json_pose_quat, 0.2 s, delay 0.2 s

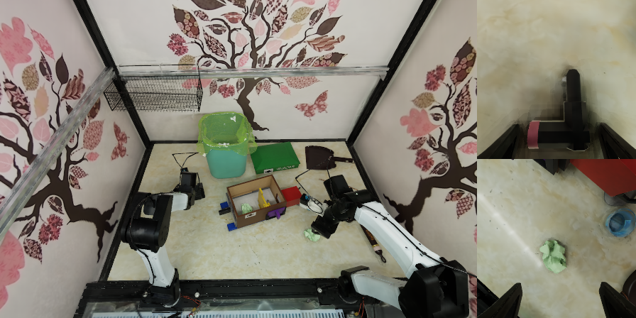R 211 -238 110, 16 17 -97, 79 -61 2, 80. L 418 291 16, 63 15 -76, 22 -97 -1, 81. Camera -124 62 889, 64 0 -76, -2 -100 -1
{"right": {"position": [0.211, -0.238, 0.110], "rotation": [0.041, -0.890, -0.440, -0.110], "gripper": 0.080}, "left": {"position": [0.418, 0.291, 0.016], "rotation": [0.041, -0.933, -0.104, -0.341], "gripper": 0.081}}

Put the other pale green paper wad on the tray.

{"right": {"position": [0.196, -0.249, 0.101], "rotation": [0.061, -0.865, -0.488, -0.105]}, "left": {"position": [0.418, 0.290, 0.017], "rotation": [0.041, -0.933, -0.104, -0.342], "gripper": 0.082}}
